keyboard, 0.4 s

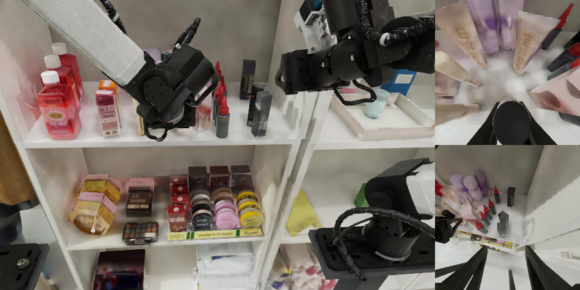R 159 242 537, -25 56 79, 95 0 31, 60. L -84 369 586, -8 61 79, 99 -2 11, 30. Camera 420, 3 61 79, 100 -5 0

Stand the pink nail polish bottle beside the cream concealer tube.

R> x1 L> r1 x5
